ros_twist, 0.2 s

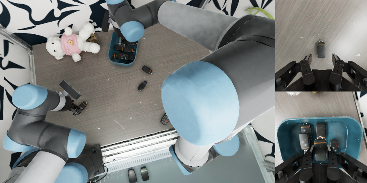R 591 -22 92, 1 0 -100, 92 -38 0, 30. L 296 297 89, 0 0 -100, -81 -58 0, 54. Camera 160 3 744, 20 -5 -98, -24 -97 0

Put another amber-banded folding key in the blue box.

right_twist: {linear: {x: -0.002, y: -0.001, z: -0.094}, angular: {x: 0.00, y: 0.00, z: 0.00}}
right_gripper: {position: 0.000}
left_twist: {linear: {x: 0.000, y: 0.000, z: 0.000}, angular: {x: 0.00, y: 0.00, z: 0.00}}
left_gripper: {position: 0.053}
